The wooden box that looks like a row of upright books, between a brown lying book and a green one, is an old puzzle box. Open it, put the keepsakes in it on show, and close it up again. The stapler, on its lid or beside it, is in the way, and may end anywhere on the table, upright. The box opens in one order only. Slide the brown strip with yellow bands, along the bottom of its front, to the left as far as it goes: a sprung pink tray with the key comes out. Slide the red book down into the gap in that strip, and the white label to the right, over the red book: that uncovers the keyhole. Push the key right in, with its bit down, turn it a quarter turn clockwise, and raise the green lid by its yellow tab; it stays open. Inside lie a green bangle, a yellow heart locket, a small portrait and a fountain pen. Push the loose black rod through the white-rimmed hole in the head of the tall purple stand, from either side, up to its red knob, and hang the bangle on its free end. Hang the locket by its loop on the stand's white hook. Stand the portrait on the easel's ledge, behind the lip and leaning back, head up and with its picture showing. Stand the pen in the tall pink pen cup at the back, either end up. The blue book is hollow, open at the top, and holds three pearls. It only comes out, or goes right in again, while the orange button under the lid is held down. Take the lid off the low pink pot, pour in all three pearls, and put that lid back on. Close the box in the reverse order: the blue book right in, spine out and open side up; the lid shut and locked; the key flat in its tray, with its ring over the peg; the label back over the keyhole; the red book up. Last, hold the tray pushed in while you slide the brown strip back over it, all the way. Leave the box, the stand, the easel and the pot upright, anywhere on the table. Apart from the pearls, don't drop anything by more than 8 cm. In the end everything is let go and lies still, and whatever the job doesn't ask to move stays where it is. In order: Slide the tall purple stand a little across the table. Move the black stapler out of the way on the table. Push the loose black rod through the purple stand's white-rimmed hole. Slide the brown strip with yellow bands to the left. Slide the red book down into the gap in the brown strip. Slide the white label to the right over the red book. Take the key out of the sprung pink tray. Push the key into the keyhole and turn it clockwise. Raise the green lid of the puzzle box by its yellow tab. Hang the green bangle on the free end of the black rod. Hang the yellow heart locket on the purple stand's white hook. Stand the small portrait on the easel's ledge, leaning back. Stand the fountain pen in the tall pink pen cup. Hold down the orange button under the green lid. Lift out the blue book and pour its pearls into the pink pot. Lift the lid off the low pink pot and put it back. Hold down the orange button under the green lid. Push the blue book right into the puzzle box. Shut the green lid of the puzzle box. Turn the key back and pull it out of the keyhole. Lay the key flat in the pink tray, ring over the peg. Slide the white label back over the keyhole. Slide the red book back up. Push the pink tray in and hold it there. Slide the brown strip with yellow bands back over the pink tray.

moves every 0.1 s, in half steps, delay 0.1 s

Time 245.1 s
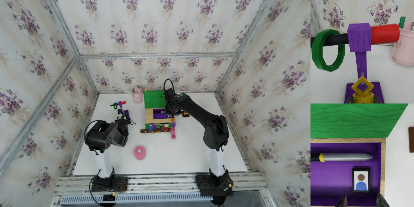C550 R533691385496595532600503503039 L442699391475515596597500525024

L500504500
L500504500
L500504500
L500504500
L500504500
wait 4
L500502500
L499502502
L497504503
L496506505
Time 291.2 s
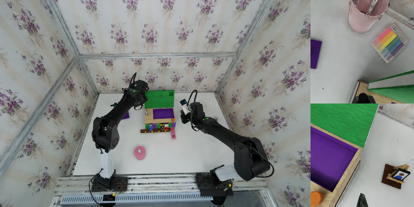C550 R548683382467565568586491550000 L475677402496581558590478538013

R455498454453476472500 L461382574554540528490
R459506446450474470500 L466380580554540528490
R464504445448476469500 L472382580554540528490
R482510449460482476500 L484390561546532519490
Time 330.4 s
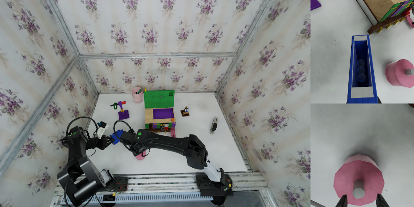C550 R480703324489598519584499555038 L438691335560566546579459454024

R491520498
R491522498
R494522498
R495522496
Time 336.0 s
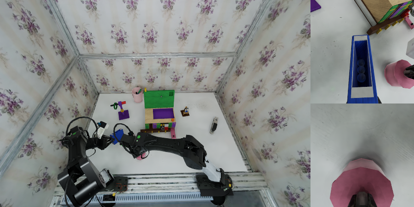C550 R479708323489597520584499555016 L439690335560565546579460454024

R503476503
R517460511
R536450519
R563458530 L508500493498502499490
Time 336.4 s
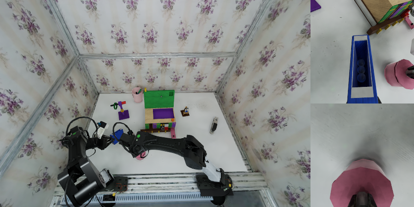C550 R478706323489597520584499555016 L439690335560565546579460454024

R581456543 L516500487497506497490
R589460546 L524500480495508496490
R580466544 L542502464489516491490
R571474539498494506490 L563504448486522489490
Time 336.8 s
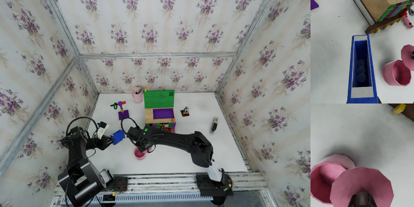C550 R492702331492598520585496552016 L441690333562565544578458453024

R560480533498494506490 L569506440483526486490
R545480524498494506490 L575506432480526486490
R530480514499492507490 L579508428477528484490
R523480506499492507490 L583510423475528483490
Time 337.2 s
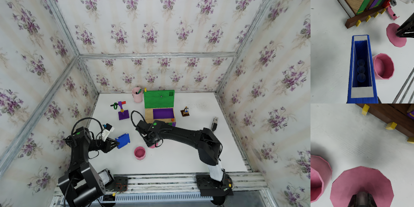C550 R500702337492598519585496553016 L453689325571565528567450445024

R517482501499494507490 L558510441480520486490
R513482500498496506490 L558508441479518485490
R507482498498496506490 L559506442479518485490
R507484495498496506490 L567508436477522484490
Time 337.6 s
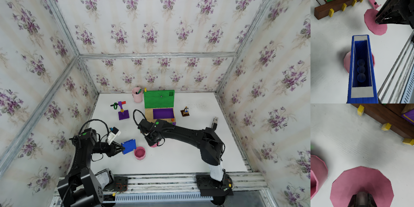C550 R501701337492598519584497554016 L462690317577562515557444441024

R507484495499496504490 L554506443477516487490
R507484495499496504490 L543512453470506483490
R508484496 L537516461464500484490
R508484496 L532518464463498483490
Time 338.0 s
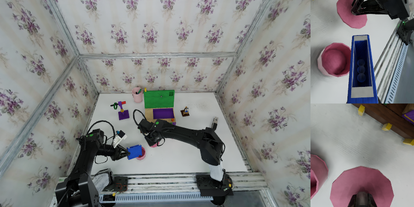C550 R501701337492598519584497554016 L468690312581559505551436443024

R508484496 L523522475458492482490
R507484495 L515524484457488483490
R508484496 L512524489463488485490
R507486498 L508522491466488485490
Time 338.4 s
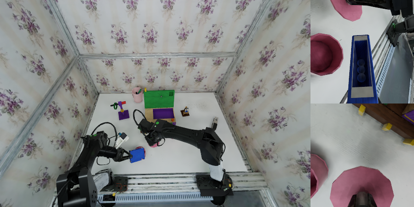C550 R501701337491598519584497555016 L471693309585553498547423458024

R507488498 L508522491466488485490
R507490495 L509522489466490485490
R507490495 L506518489470490489490
R507490495 L505516491475490490490
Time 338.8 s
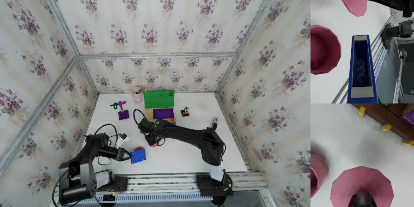C550 R501700337491598519584497555016 L472695309588547494544415471024

R507490495 L503512490482492493490
R507490495 L503510490485494496490
R505492497 L502508488490496497490
R503494500 L502508488490498497490
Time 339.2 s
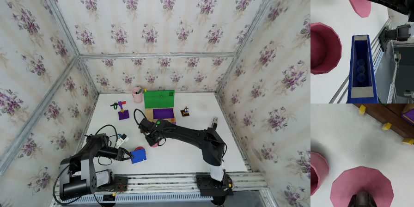C550 R502699337490598519584498555016 L472695309589546495543413476024

L502508488490498497490
L503508487490500497490
L503508487491500498490
L503508487491500498490
L503508487491500498490
L503508487491500498490
L503508487491500498490
L503508487491500498490
L503508487491500498490
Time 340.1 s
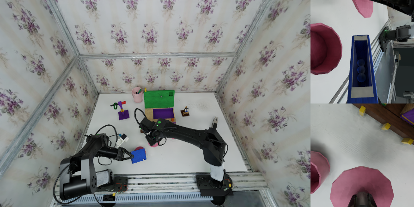C550 R502699337489598519583499555016 L472696309589545495543413477024

L502506488491500498490
L501504493494500498490
L501502496
L501500496
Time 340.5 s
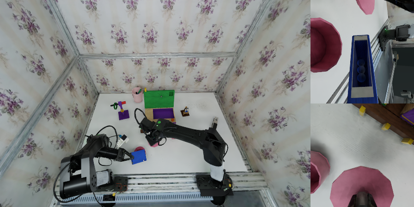C550 R502699337489598519583499555016 L472696308589545494543412479024

L501500496
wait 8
L500502500496498499490
L502502501493496497490
L504506501482492493490
L506510505472488490490
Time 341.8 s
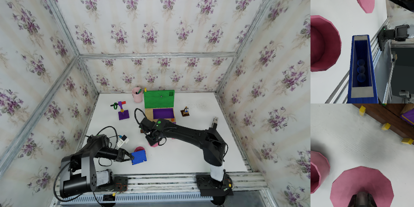C550 R502699337489598519583499555016 L473697307590543493541410483024

L507512508466486488490
L507510511463484485490
L506506512462482487490
L504502511460482486490
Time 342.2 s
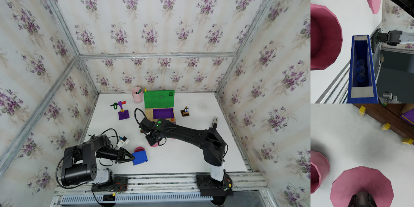C550 R502699337489598519583499555016 L474698308594534492535406504024

L503498513460480486490
L502496510459482484490
L502494507460482486490
L501492506460484486490
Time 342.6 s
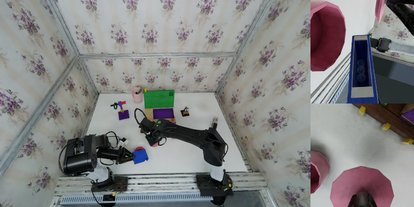C550 R502699337489598519583499555016 L474698310596526495526406524024

L502490501465488490490
L503490500469492490490
L503492497478496495490
L501494496483498496490
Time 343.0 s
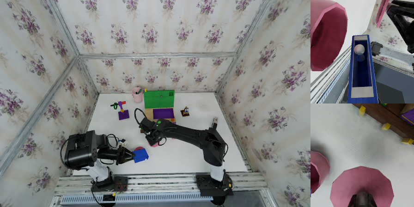C550 R502699337489598519583499555016 L474698311598521498520409535024

L501496496486500499490
L499496494488500498490
L499498494490500500490
L501498493490502500490
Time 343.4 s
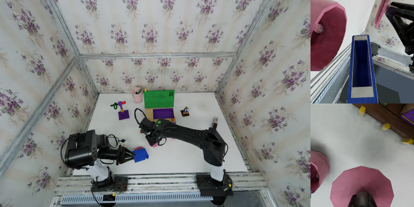C550 R502699337489598519583499555016 L474697311598520499519409537024

L501498493490502500490
L501500493490502500490
L501500493490502500490
L501500493490502500490
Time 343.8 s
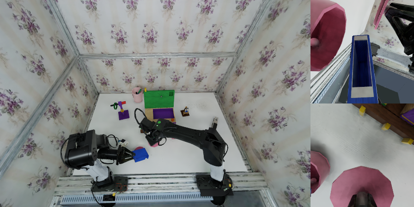C550 R502699337489598519583499555016 L474697311598519499518409537024

L501500493492502501490
L501500493492502501490
L501500493492502501490
L501500493492502501490
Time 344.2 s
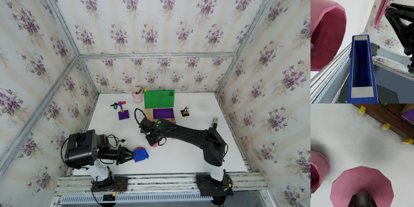C550 R502699337489598519583499555016 L474697311598519499518409538024

L501500493492502501490
L501500493493502502490
L501500493494504501490
L501500493
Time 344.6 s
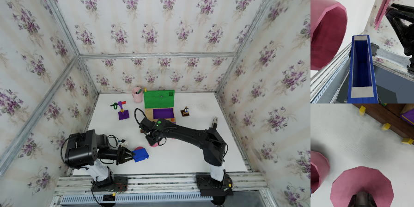C550 R502699337489598519583499555016 L474697311598519499518410540024

L501500493
L499500494
L499500494
L499502494
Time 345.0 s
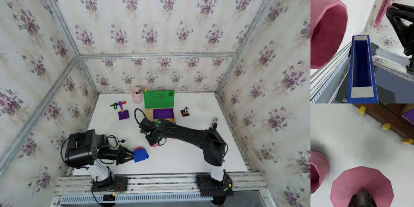C550 R502699337489598519583499555016 L474697310598519498518410541024

L498502496
L498502496
L498502496
L498498496505504504490
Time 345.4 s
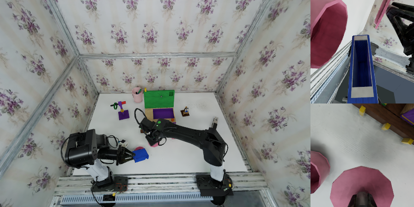C550 R502699337489598519583499555016 L475697310598518498518410541024

L499496494509506508490
L498488493521512512490
L496482492533516516490
L494478495542518521490
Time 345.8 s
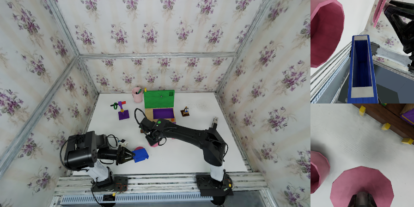C550 R502699337489598519583499555016 L474695310598522498521408533024

L492478494545520524490
L490480497547518528490
L486482499545514531490
L479488506544508535490
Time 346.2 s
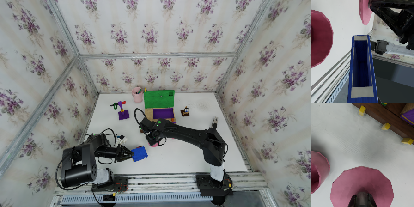C550 R502699337489598519583499555016 L473691310594534499534406509024

L475492515541502538490
L467498528534494540490
L460504540533486542490
L453508549534480543490
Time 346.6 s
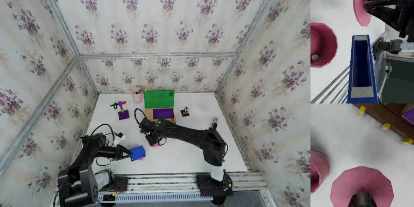C550 R502699337489598519583499555016 L469689312586550508551414492024

L448510558538476546490
L447508563539474547490
L445506568539472547490
L442504572539470547490
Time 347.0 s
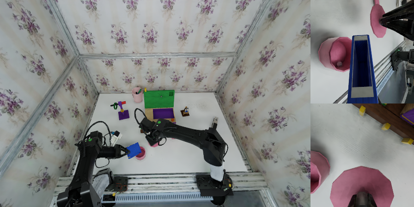C550 R502699337489598519583499555016 L464691316575562523566426487024

L441504573540470545490
R488500493500500503490 L441504573540468545490
R479498485 L441502573542468547490
R454496471502500504490 L442496572543470545490
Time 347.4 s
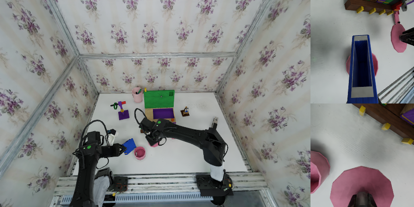C550 R502699337489598519583499555016 L458693321558572540581442487024

R430494459504502508490 L441490576543470542490
R426488461504502511490 L448484571538474536490
R425480462506504512490 L452480569538476533490
R427478469507506511490 L454476566539478531490
